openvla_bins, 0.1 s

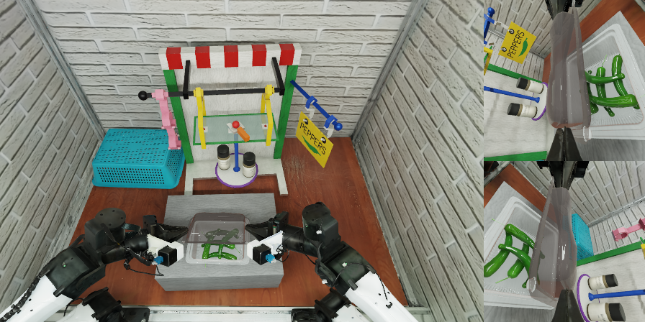R 23 171 682, -88 -11 46, 0 -97 -23, 0. L -152 179 683, 82 -10 56, -1 98 18, 0. Camera 903, 1 -62 -78

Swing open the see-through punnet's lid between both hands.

128 124 128 115 128 132 0 128 124 128 116 129 123 0
